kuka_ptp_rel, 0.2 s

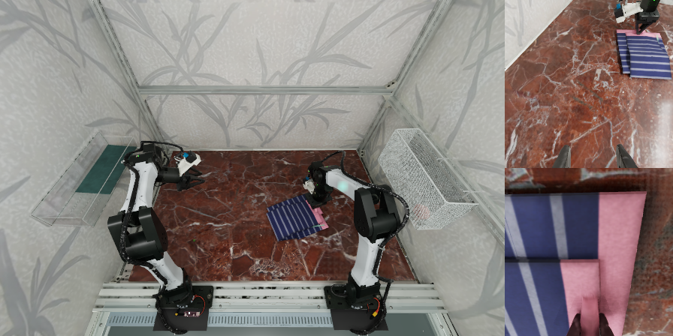R joints 13 115 82 -58 0 -7, 356 -225 30, -2 0 -100, 33 -94 0, 11. L joints 16 99 92 -72 56 77, 370 263 240, 32 -77 -55, -92 -40 2, 35. Camera -114 49 887, 63 1 -77, 1 -100 -1

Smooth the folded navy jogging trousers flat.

R: PTP_REL {A1 -1.41, A2 0.99, A3 1.86, A4 -0.84, A5 -0.02, A6 -0.05}
R: GRIP(0.0)
L: GRIP(36.2)
